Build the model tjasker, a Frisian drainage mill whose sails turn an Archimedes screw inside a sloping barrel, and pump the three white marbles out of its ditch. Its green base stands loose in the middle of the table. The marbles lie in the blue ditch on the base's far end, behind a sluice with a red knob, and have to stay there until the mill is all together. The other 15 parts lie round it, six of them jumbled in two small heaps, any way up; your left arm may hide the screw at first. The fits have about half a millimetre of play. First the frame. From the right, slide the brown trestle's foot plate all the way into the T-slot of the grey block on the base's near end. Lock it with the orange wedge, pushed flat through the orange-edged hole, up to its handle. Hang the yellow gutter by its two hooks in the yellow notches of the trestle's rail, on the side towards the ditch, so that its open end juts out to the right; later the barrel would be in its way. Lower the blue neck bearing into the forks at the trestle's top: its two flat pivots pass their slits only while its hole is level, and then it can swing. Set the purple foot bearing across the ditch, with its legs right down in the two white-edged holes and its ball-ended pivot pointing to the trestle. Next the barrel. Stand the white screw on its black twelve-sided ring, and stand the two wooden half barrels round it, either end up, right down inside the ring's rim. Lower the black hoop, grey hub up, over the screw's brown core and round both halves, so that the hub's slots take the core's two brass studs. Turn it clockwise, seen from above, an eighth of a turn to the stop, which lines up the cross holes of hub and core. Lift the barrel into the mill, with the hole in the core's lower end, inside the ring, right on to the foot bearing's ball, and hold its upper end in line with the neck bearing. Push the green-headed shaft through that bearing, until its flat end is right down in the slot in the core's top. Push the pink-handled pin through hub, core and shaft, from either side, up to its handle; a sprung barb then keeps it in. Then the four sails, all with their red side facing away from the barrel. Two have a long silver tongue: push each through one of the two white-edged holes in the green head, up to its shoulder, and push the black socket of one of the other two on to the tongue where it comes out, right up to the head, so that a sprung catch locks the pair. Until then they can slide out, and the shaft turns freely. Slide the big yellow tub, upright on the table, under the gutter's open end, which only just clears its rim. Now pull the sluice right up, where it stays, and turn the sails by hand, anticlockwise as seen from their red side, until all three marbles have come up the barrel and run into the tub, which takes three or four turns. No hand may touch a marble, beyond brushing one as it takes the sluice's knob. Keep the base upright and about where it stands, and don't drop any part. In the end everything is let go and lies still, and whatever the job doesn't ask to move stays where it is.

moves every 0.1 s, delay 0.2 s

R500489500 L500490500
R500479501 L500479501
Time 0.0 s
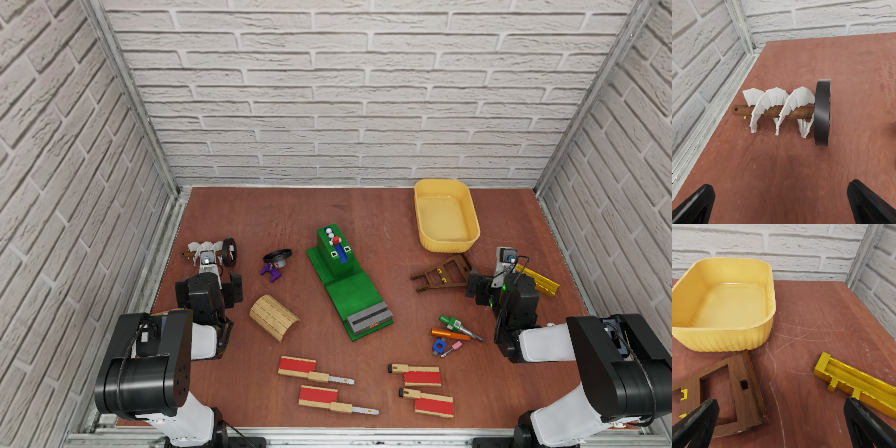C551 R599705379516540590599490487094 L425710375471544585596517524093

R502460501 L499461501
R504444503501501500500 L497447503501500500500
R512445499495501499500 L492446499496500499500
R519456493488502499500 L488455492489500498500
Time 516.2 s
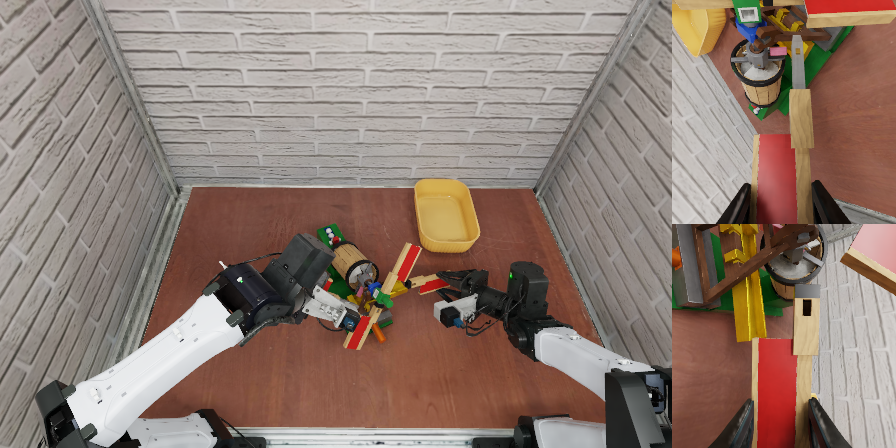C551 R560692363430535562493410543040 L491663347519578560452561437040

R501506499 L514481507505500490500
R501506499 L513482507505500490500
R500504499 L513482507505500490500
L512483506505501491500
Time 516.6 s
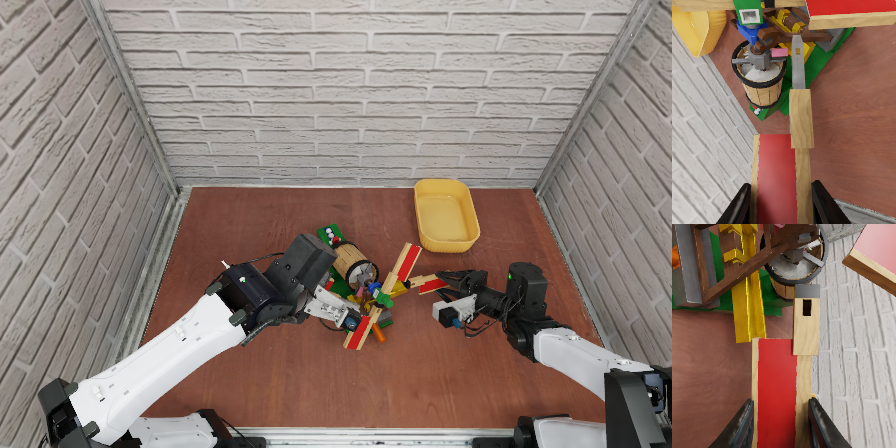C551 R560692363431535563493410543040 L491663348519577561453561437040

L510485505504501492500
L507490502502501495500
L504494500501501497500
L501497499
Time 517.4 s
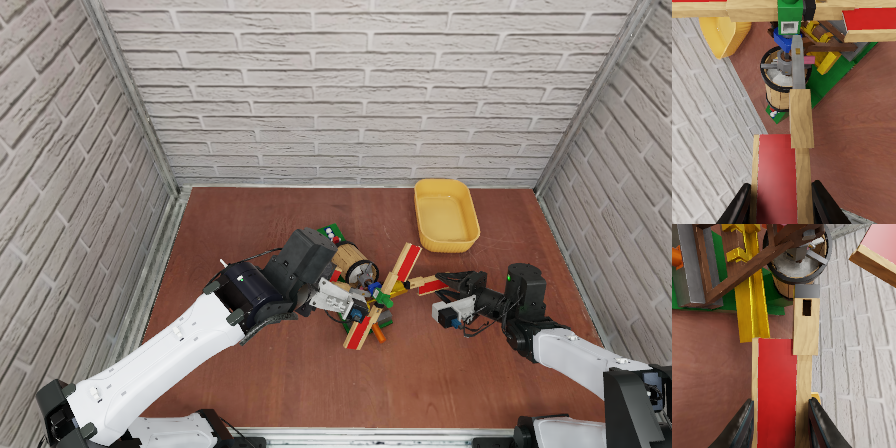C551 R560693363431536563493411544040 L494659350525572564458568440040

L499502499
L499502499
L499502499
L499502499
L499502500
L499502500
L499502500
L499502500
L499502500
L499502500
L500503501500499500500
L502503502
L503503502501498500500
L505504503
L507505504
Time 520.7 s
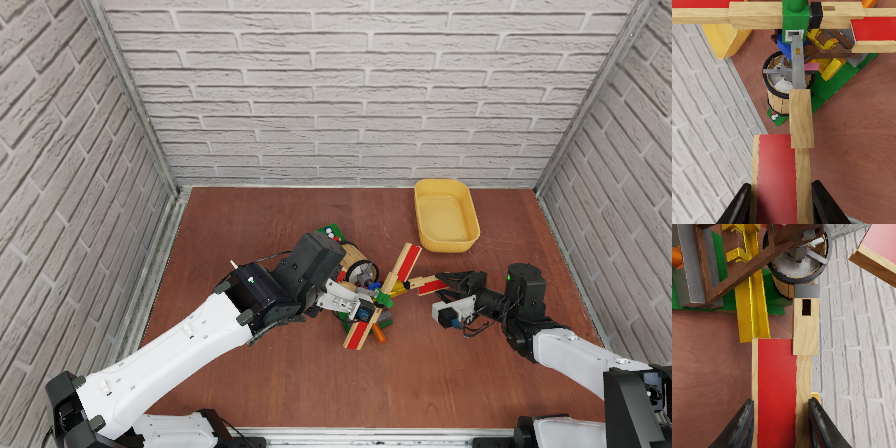C551 R560693363431536563493411544040 L497661350525571565460569440040

L505502499
L505502500
L507503500
L508504500
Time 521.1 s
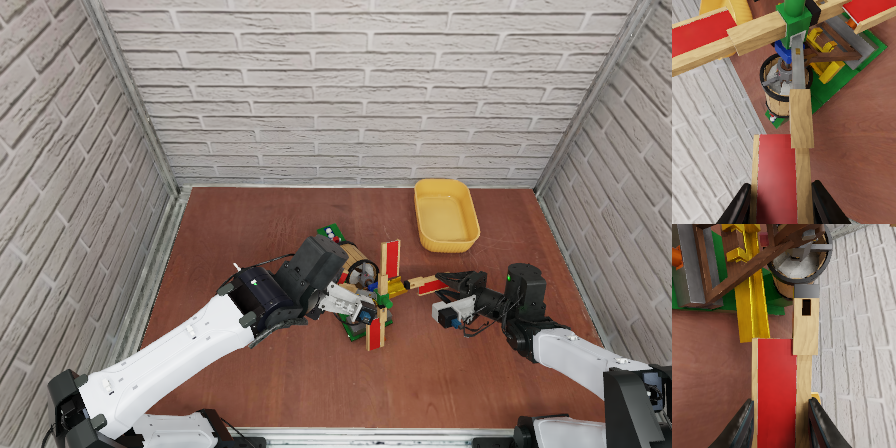C551 R560693363431536563493411544040 L498662350525571566460569440040

L508504500
L510506500
L512507500499500498500
L514508499
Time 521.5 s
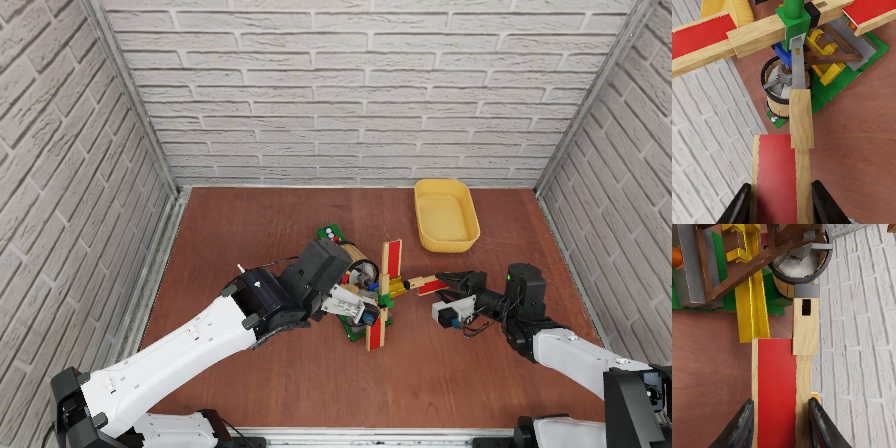C551 R560693363431536563493411544040 L499662350524571567460570440040

L516508498498501497500
L500500500500500500500
L500500500500500500500
hold
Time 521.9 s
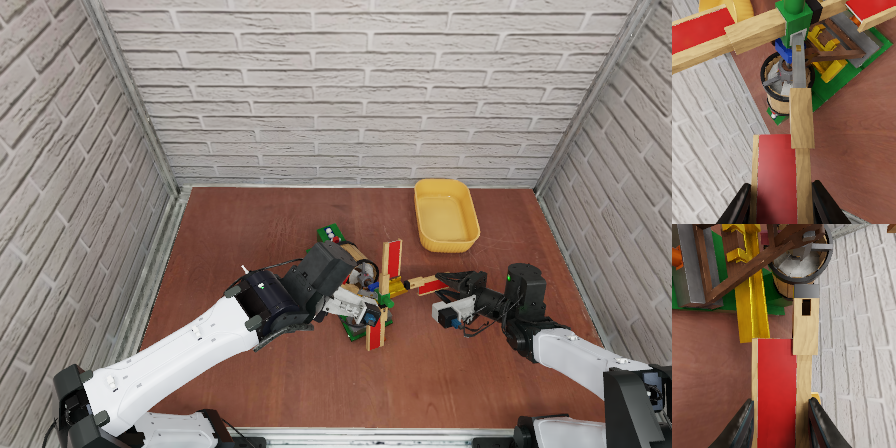C551 R560693363431536563493411544040 L499662350521570568460570441040

hold
L499500500
L497499500
L495497500
L494496499
L492495499
L491493498
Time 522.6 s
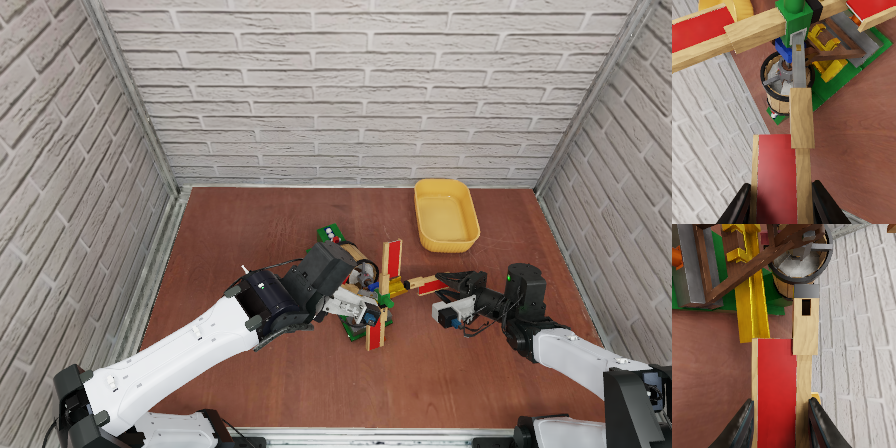C551 R560693363431536563493411544040 L498662350521570568461570440040

L490492498
L490491497
L490495494502499498500
L491499490503498495500
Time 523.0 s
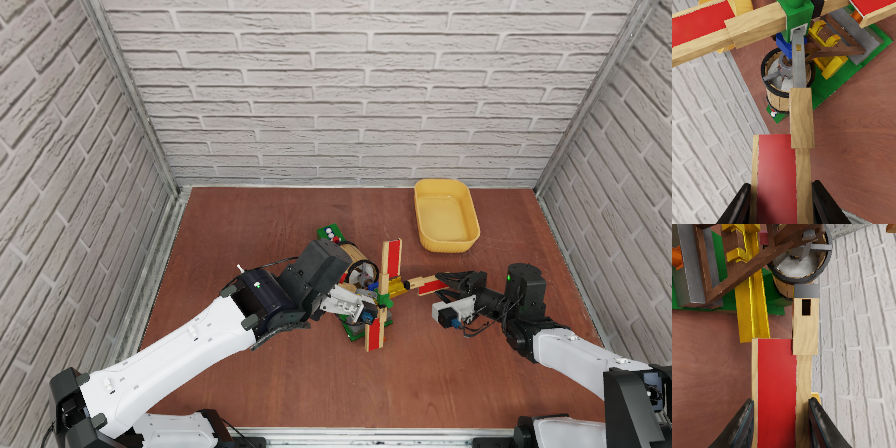C551 R560693363431536563493411544040 L497662350521570568461570440040

L490505486505496490500
L489507485508493486500
L490508486511490482500
L492505489512489480500
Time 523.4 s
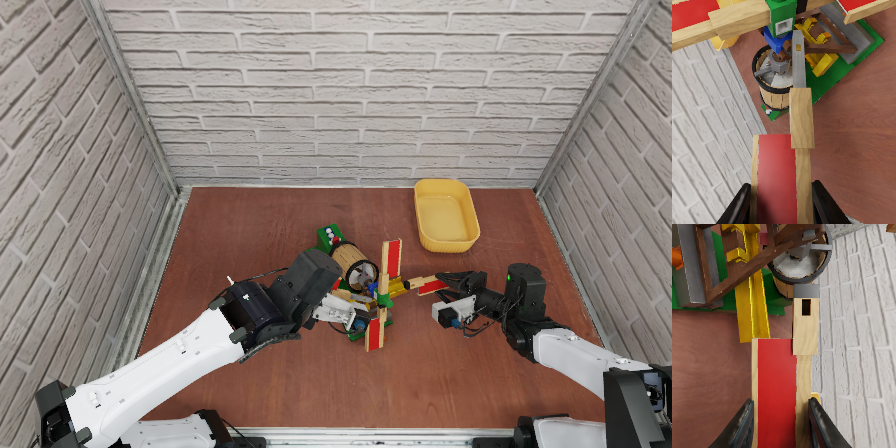C551 R560693363431536563493411544040 L494665346523568569465572440040

L496498495510490483500
L498494499509490484500
L499493500509490485500
L497497498508491487500
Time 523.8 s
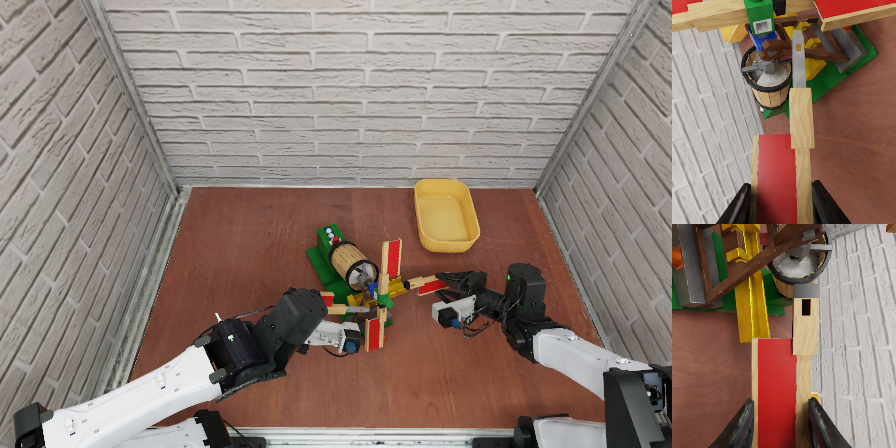C551 R560693363431536563493411544040 L491671341526560576479580444040

L496497498507492488500
L497492501506494490500
L497493501506494491500
L498494500506494492500
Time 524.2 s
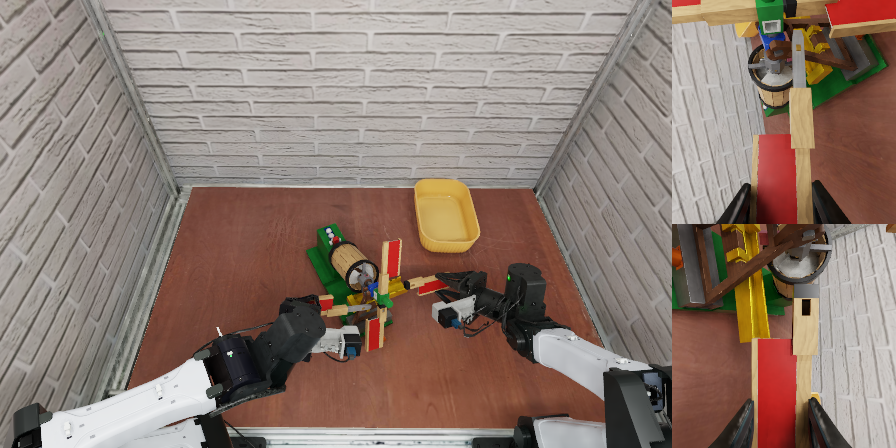C551 R560693363431536563493411544040 L490674339527553580490584447040

L497497498506495492500
L497497498505495492500
L496494500504495493500
L498491502504496494500
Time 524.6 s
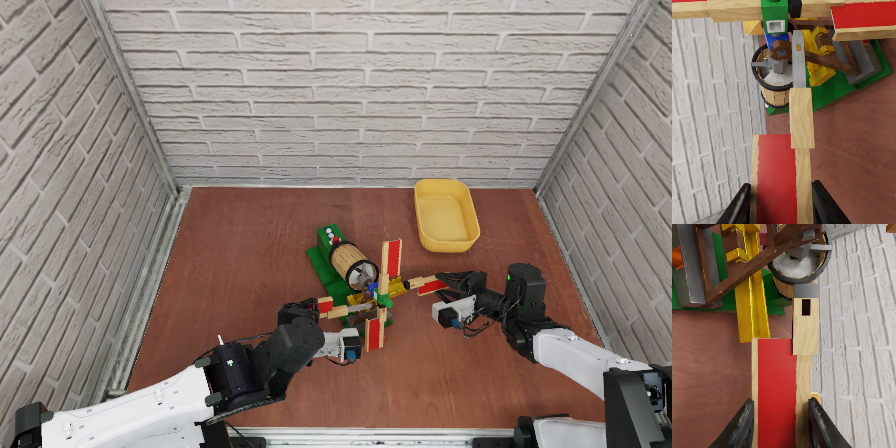C551 R560693363431536563493411544040 L490675338527549583496587450040

L498491502503497496500
L498493502503498497500
L498493501502498497500
L498493501502498497500
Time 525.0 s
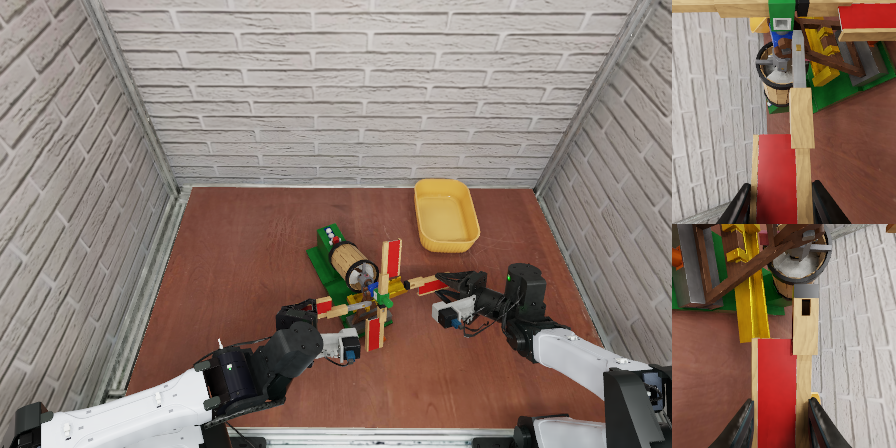C551 R560693363431536563493411544040 L490675338527547584500587451040

L499494501502499498500
L499496501
L500498501
hold
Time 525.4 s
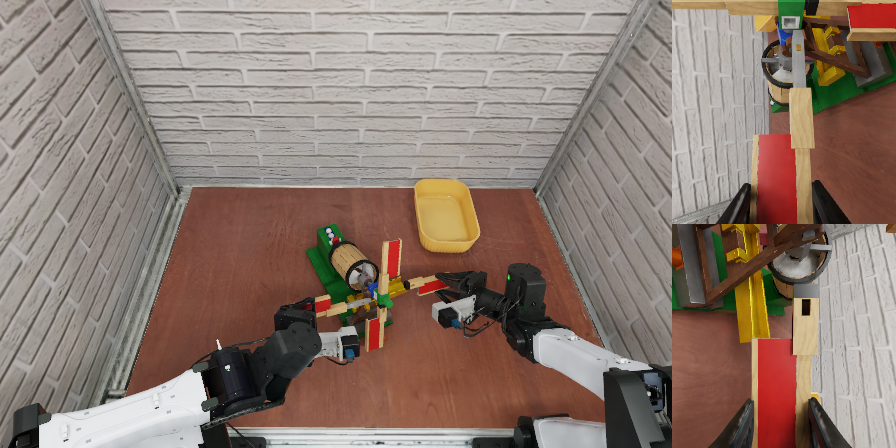C551 R560693363431536563493411544040 L490674338527545585502588453040

hold
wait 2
L499500503498500502500
L500499506497501502500
L500499506496501502500
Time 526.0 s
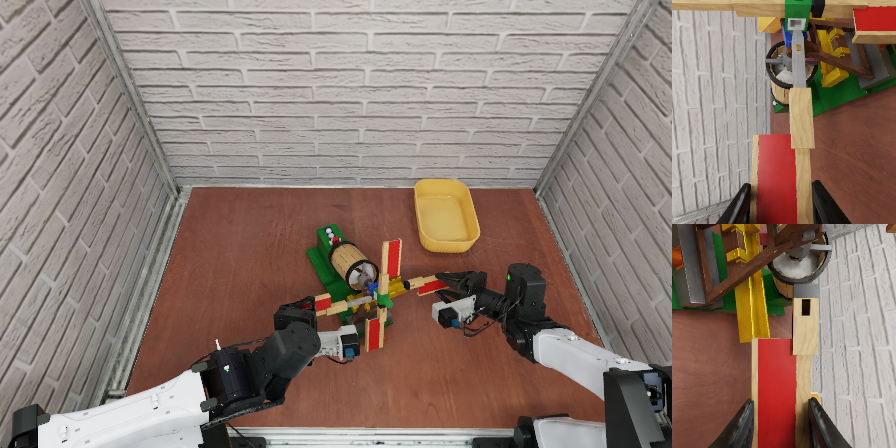C551 R560693363431536563493411544040 L490673338527544586503588454040

L505497504497502501500
L509496501497504500500
L511495500498503499500
L511495501499503499500
